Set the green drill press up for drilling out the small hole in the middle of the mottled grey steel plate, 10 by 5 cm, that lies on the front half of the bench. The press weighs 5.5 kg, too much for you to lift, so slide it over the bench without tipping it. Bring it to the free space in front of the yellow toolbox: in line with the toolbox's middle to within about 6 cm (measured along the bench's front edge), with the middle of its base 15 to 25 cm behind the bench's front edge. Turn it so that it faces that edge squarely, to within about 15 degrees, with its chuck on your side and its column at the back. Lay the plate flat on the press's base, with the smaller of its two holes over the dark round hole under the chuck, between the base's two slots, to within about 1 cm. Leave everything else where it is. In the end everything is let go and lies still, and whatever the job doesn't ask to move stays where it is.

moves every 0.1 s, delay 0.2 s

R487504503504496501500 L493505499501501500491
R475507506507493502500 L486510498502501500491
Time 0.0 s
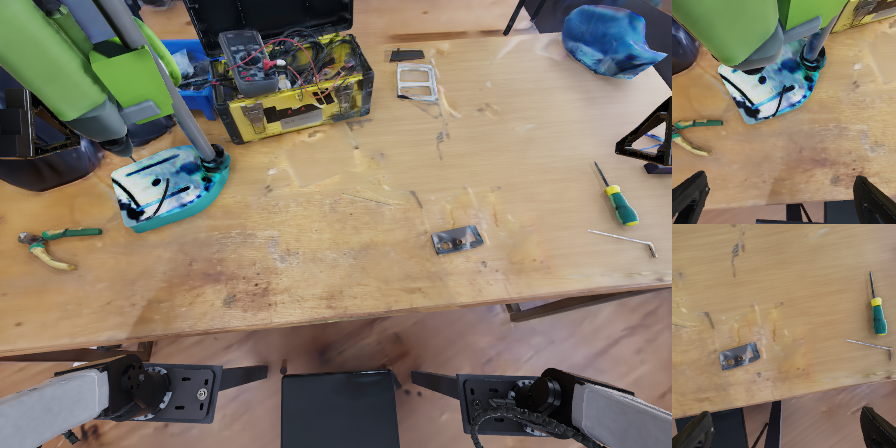C564 R592563304502588547600500495093 L412562308500588548600500499093

R463510509511490503500 L479517497504502499478
R456506512515488504500 L475518497506504500483
R459502514516489505500 L478514499508506500491
R459501517517490506494 L479512501509508500482
R458502519517490506494 L478513502510509500482
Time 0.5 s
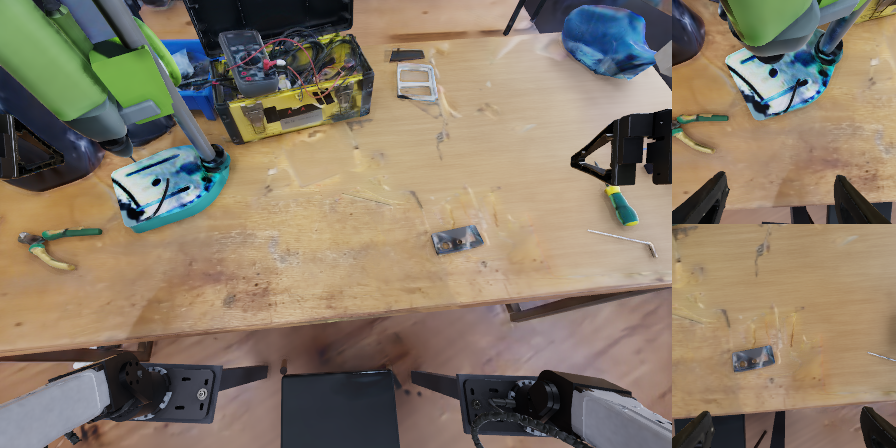C564 R581568304495585552600502506093 L404569306500588547600499502069

R458502518516490506500 L479514502510509500490
R458501518517490506500 L479514503510509501481
R458500519518491507500 L480513504510510501481
R457500518518491507500 L479513504511510501490
R456499519518491507495 L479515506510509501480
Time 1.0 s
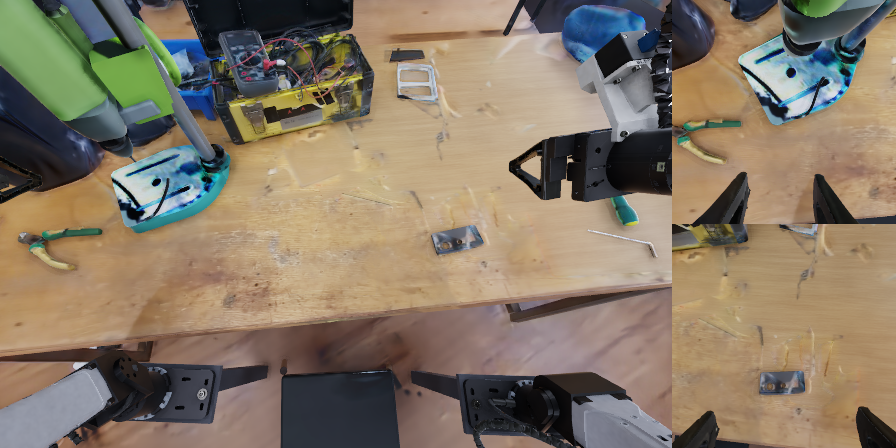C564 R565574309482577562597505522088 L393578304503585552600497499038

R456497520519491507495 L480519509510509500480
R456497520519492507500 L480520511509509500489
R469492517516495506500 L487514510508508500500
R469491517516496506500 L487513512508508500486
R467493519516495507500 L487514514509508500486
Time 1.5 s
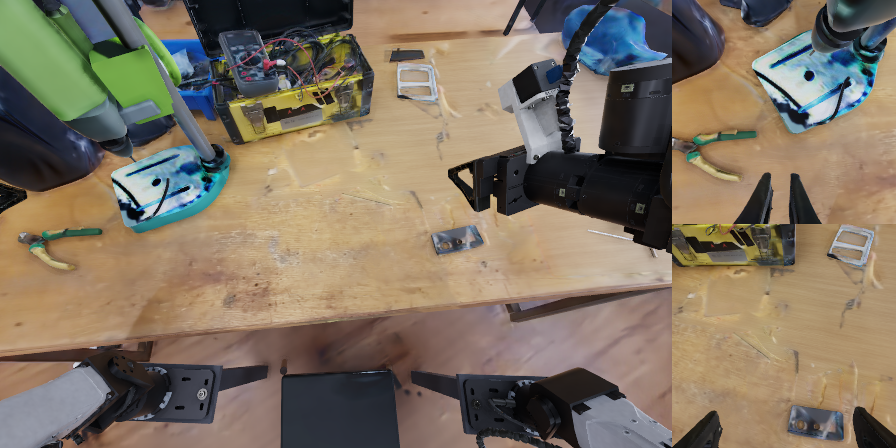C564 R548581313468566568592507538084 L383587305505581559600498494014

R458501518516493507500 L483520515508507499500
R469500515512495506500 L488517511507506498500
R468497516513496507495 L490515514507506499500
R465494517515496508495 L490515516508506499500
R457499517516494508500 L488520519509506499500
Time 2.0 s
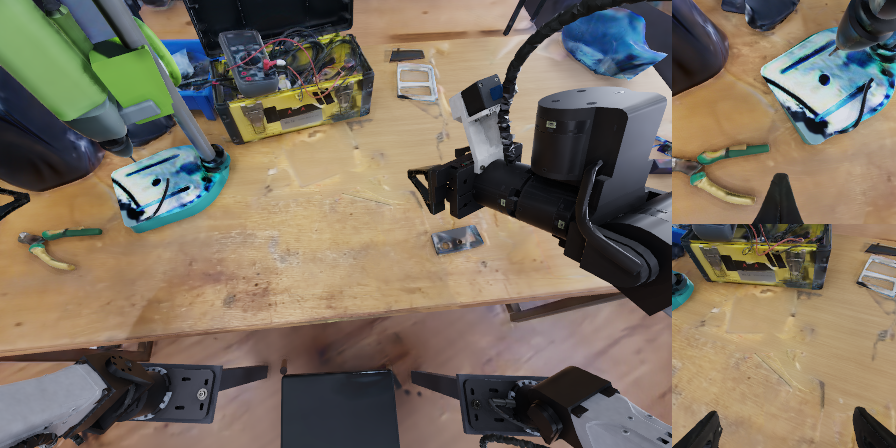C564 R535584317458556572588506547083 L377594308509577563599498489000

R467499514512496506500 L491517515507505498500
R468495515513497507500 L492516517507504498500
R465492516515497509500 L492515520508505499500
R458498516515495509500 L491520523508505498500
R468499512511496507500 L495517518506505498500
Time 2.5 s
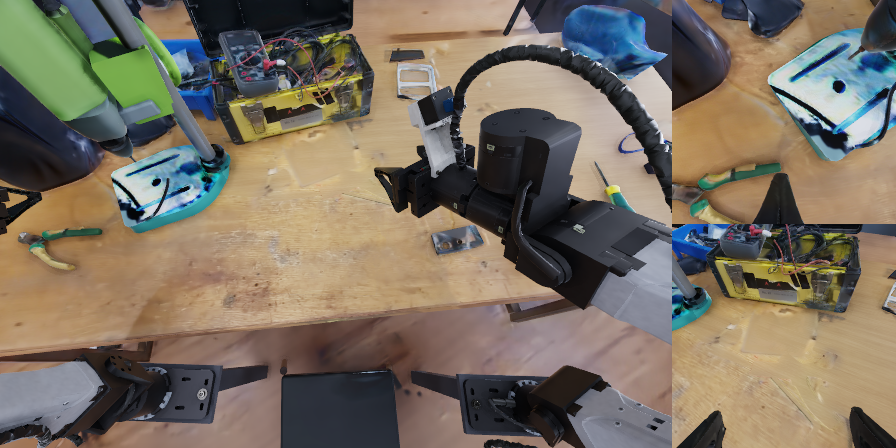C564 R522588321450545574584504554080 L372602314512574567599498485000

R469495513512497508500 L496516520507505498500
R466492514514497510500 L496515522508505499500
R458498515514496510500 L496520526508505498500
R468498510511497508500 L500517521506505497500
R468494511512497509495 L501516522506505497500
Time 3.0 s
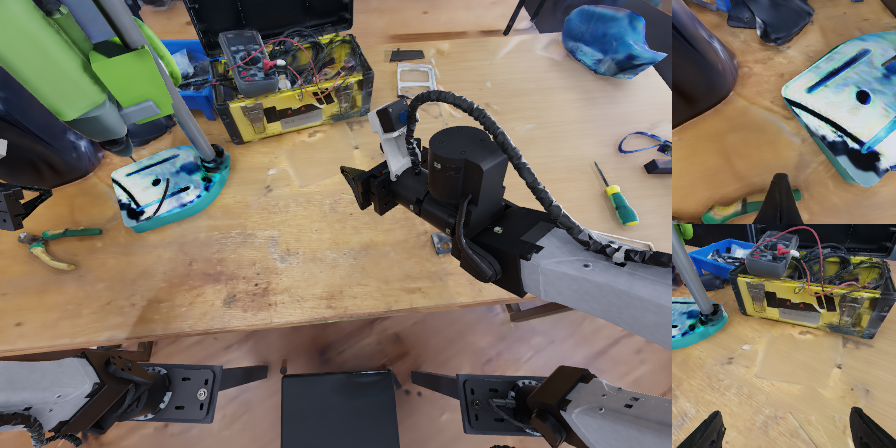C564 R509594326443535574580503560080 L367609320513570570598499482000

R465487513514497511495 L499515523507505497500
R457492515514496511500 L497519527507505497500
R466490512512497509500 L498514522506504497500
R466486513513498510500 L498509523507504498500
R464484514514498511500 L497504525508504499500
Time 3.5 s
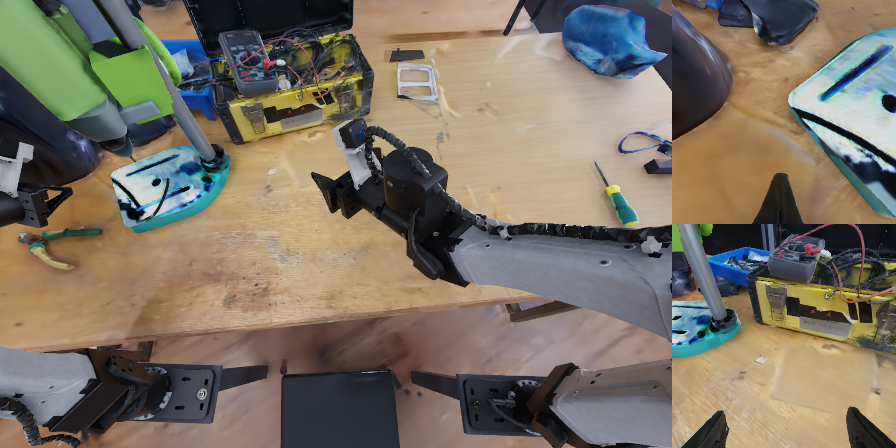C564 R496602329437527573576503565076 L366620327518567572597498478000

R456490516514498511500 L497508528508504499500
R467493510511498509500 L500507522506503498500
R469493510511498509500 L502506518505503497500
R467491512511498510500 L503504517505502498500
R458494515512498511500 L503506519505502498500
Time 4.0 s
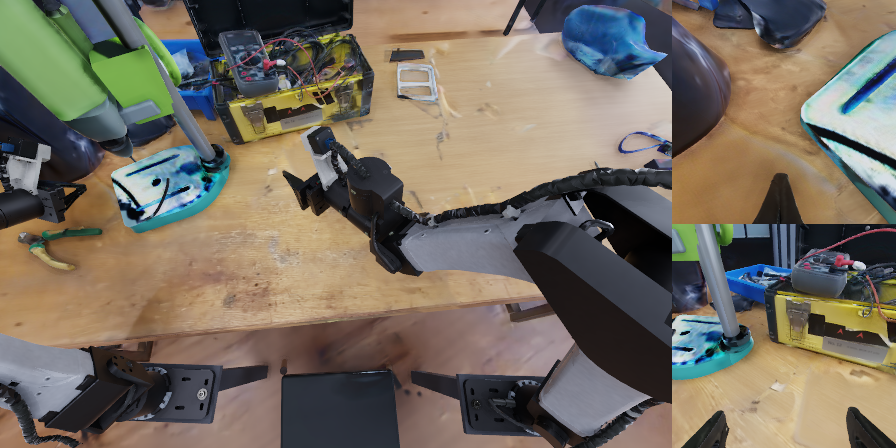C564 R482606334433516572573503568076 L364626333519564574597499475000

R467496508510498508500 L504505515504502498500
R468499506509498508495 L505506514503502497500
R469497508510498508495 L505506514503502497500
R467497511510498509500 L506507514503502497500
R470501507509498507500 L507507513502502498500
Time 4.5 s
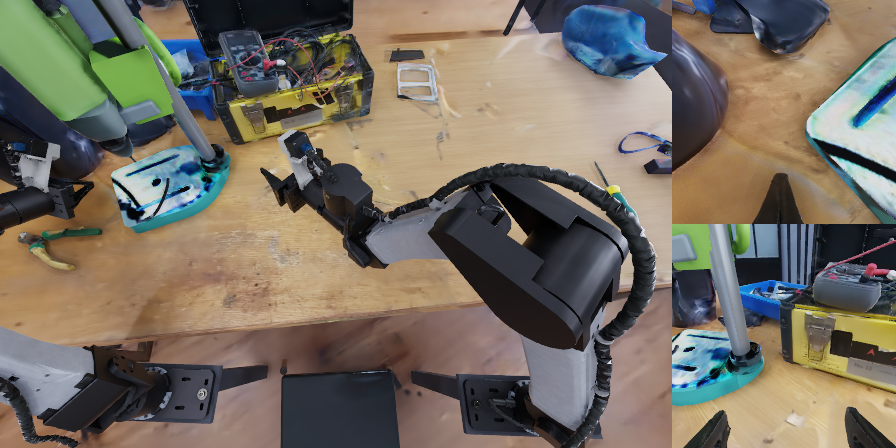C564 R470608339429504571571503571073 L365629337520563575597500475000

R480499502506499505500 L505503511502502498500
R483496501506499504500 L504502510
R485495501506500504500 L503504508
R484497502506500504500 L504504508
R485502501505500503500 L504504508
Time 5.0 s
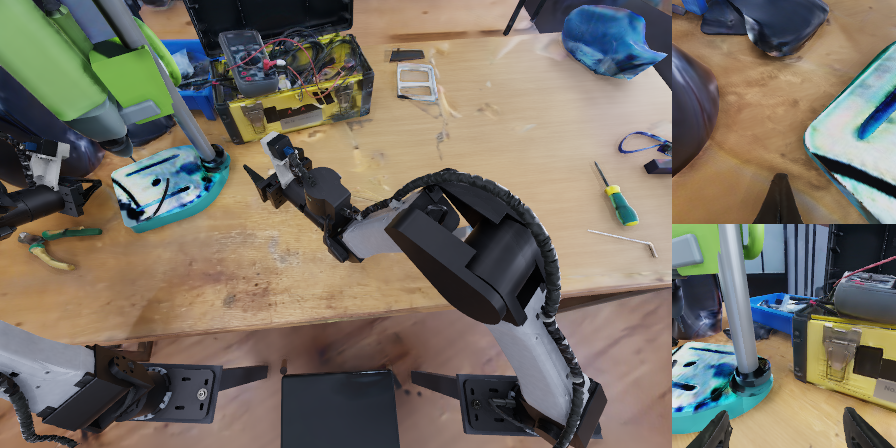C564 R461610342428496569569502572072 L366631340521562576597500474000

R487503500504499503500 L504503508
R488501501504499503500 L504504507
R489500501504500503500 L503504507
R488499500504499503500 L503505507
R490500498504499502500 L503504506
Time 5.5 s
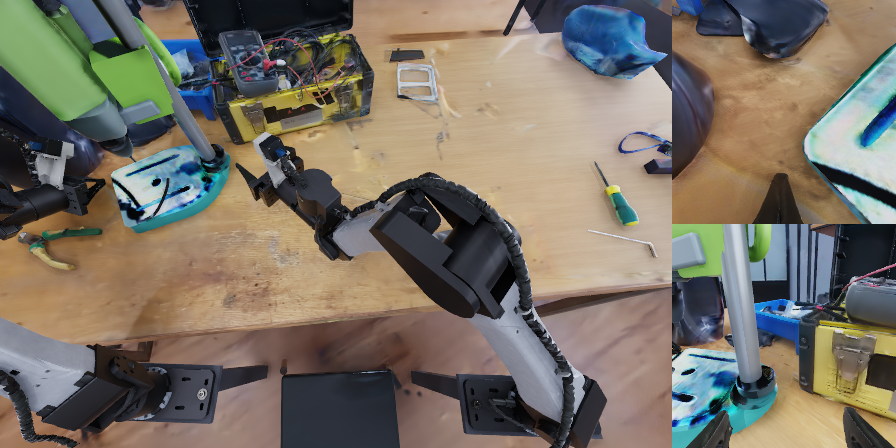C564 R457612344427492568568502573072 L367632341521561576596499474000

R493500497503500501500 L502503505
R495499496 L502502504
R495498497 L501502504
R495498497 L502502504
R496498497 L502502504
